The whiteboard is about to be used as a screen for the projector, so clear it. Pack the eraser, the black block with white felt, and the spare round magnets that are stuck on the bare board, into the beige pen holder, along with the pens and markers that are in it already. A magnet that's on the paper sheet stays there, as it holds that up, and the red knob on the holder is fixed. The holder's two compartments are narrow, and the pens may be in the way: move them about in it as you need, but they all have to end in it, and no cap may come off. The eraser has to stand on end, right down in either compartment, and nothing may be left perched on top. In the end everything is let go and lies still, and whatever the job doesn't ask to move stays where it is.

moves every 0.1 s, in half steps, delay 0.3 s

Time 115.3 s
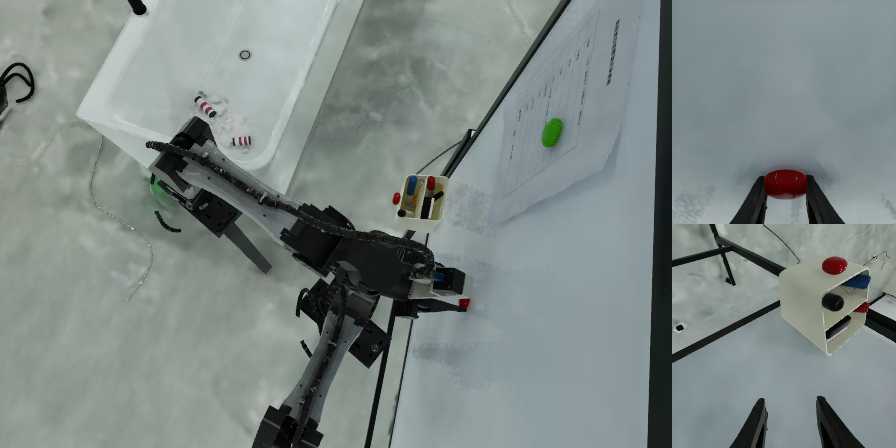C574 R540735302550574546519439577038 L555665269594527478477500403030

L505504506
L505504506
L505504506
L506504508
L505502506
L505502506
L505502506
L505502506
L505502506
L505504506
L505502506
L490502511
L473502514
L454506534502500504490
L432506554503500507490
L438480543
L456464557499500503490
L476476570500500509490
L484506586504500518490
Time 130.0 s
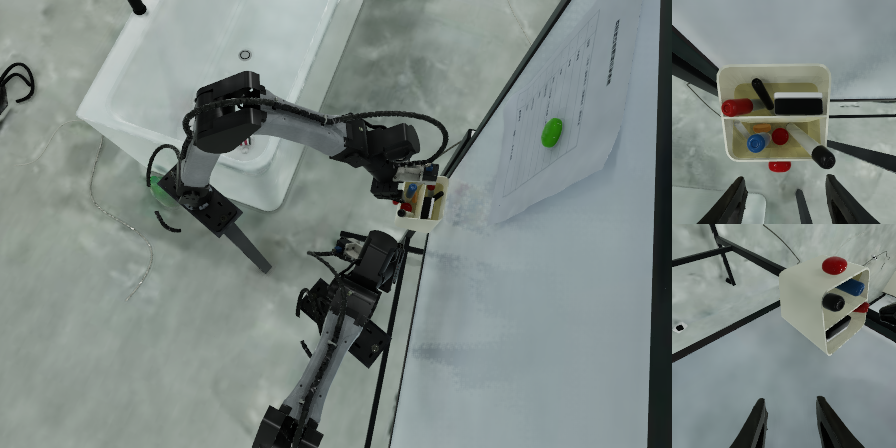C574 R540735302550574546519439577038 L545736340552584487478498402059

L511466504500502491500
L506480499500502496500
L503494497
L501504497
L499508498
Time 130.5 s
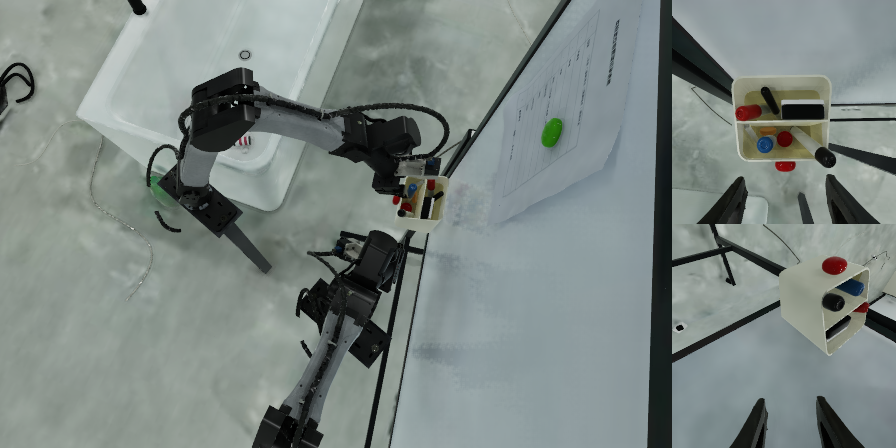C574 R540735302550574546519439577038 L547730342556582487478500403059

L499508498
L499508498
L500508500
L500508500
L500508500
L500506500
L500506500
L500506500
L500506500
L499506503
L499506503
L500506500
L499506498
L500506500
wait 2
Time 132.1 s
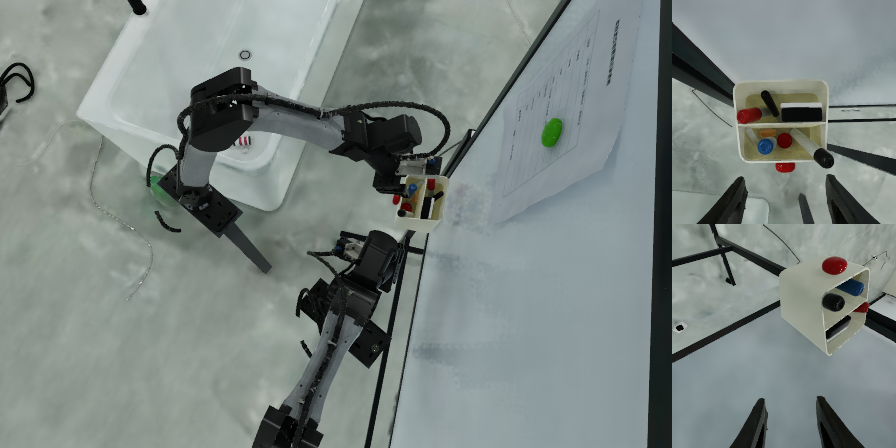C574 R540735302550574546519439577038 L547730341555582487477500403059

hold
hold
hold
hold
hold
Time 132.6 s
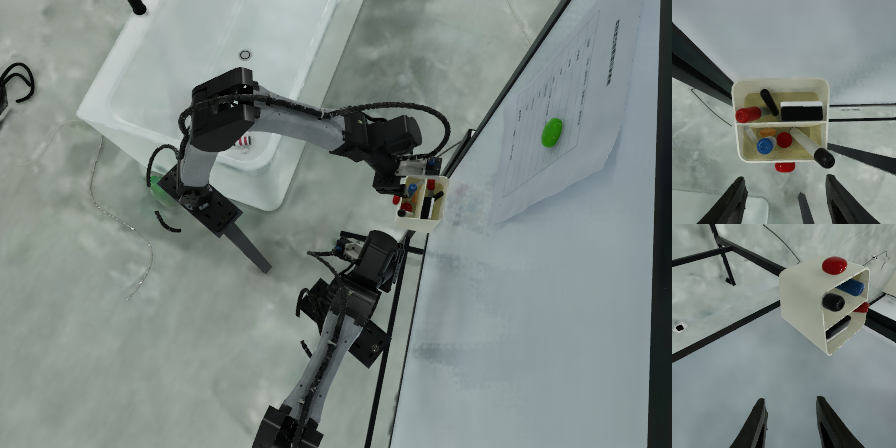C574 R540735302550574546519439577038 L547731341555582487477499403059

done
